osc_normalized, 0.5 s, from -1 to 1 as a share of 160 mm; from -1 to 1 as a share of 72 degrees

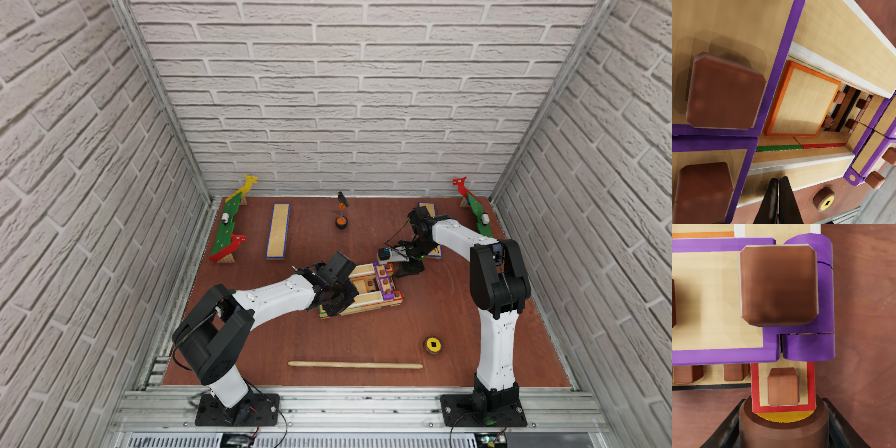R 399 -137 35, -2 42 -91, 99 15 5, 51. L 268 21 77, 25 -42 -87, 43 -76 49, 0. Camera -118 65 903, 63 0 -78, 0 -100 0

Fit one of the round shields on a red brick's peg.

[0.016, -0.075, -0.028, -0.037, -0.001, -0.016, 0.78, 0.002, -0.004, -0.001, 0.000, -0.002, 0.001, 1.00]
